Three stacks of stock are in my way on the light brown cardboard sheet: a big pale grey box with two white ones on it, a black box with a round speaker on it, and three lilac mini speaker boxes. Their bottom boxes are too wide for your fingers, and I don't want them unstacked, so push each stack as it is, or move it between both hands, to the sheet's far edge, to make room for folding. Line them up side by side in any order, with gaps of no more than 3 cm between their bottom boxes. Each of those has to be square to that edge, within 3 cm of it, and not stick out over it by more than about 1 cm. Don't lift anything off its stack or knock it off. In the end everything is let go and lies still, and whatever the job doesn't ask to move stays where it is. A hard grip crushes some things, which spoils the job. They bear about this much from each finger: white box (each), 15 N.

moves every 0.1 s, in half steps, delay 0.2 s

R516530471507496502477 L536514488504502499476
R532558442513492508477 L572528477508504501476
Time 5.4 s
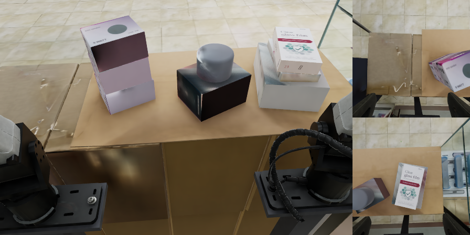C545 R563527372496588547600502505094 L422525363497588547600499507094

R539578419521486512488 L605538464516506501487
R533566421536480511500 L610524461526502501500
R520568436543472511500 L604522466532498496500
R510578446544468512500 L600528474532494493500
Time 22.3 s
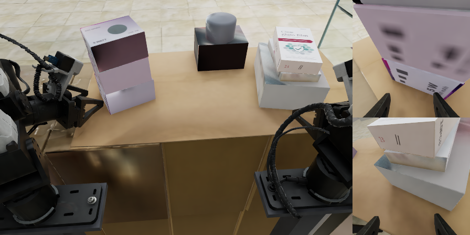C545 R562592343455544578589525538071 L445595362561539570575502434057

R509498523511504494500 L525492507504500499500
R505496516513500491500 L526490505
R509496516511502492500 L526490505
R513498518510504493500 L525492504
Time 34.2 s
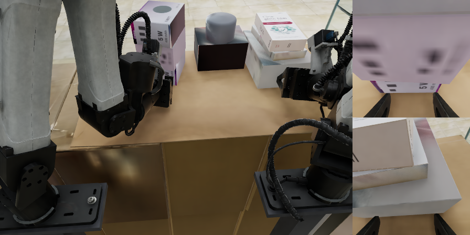C545 R566595374488548587599515505071 L483595379521533592597502477056

L506492501
L503494500
L501494502
L501494502
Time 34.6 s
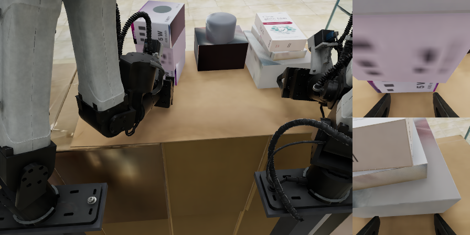C545 R566595374488548587599515505071 L484595379523533592597501476056

L501494502
L500494503
hold
hold
hold
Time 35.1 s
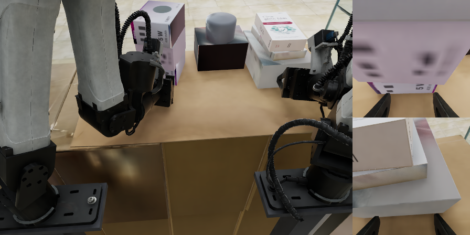C545 R566595374488548587599515505071 L484595379523532592597500476056

hold
R501498484500500500523 L491502504501498502500
R503494468496498501523 L482504509504496502500
R500496470496496501512 L483504507
R488506477492492503500 L484510505
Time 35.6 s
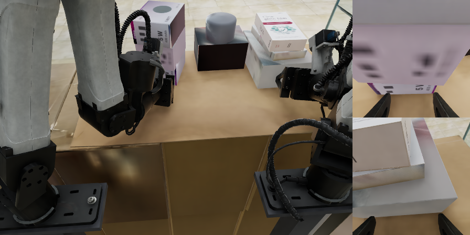C545 R567594373490548587599514504088 L485594379523531592597500475056

R476526481488490507500 L486520501498498507500
R478528484487492509500 L486524498496500508500
R481520487490492507500 L488526497494500509500
R482516489493492508500 L486528498494498509500
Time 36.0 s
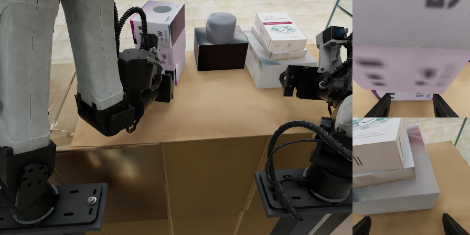C545 R569592371492547588599512503093 L484591380524527593597497476056

R486514491494494505500 L490526497494498509500
R491508494 L493518498496500508500
R496504498 L494506499
L496504501
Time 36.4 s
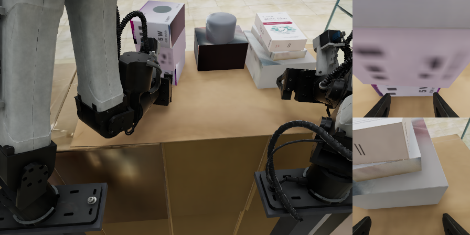C545 R567594370488549586599515505093 L483594380523530593597499476056

hold
hold
hold
hold
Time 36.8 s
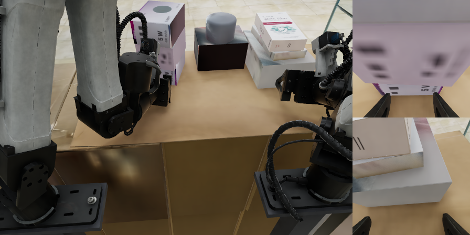C545 R566595370487550586599515506093 L483595380522530593597501476056

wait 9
R502488496498500497500 L505498506502504499500
R503478490492500496500 L511494514504508499500
R504464482490500493500 L514492519506510498500
R504464472482500493500 L521484525508512497500
R502476456474502495500 L525474527512510493500
R501488444469502495500 L523470528513504491500
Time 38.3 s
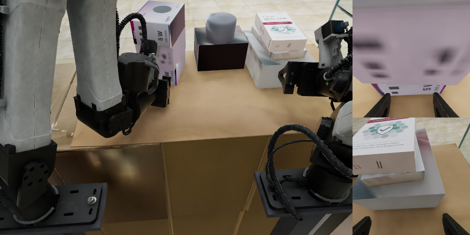C545 R567587370489547588599510508093 L482596381524532592597502474056

R500494440466502495500 L523472528513502491500
R502494439468502494500 L525472531512502489500
R500492443472502493500 L527472533512502489500
R501490447475502493500 L528472531510502490500
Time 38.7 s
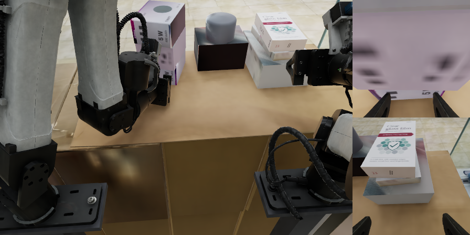C545 R568578364492552585600503507093 L483596382525531592596502473056

R499500461480502497500 L529474529510500490500
R501506474484502499500 L530476527510498490500
R501512484488502501500 L530476527509498488500
R504508489491504502500 L532476526507498490500
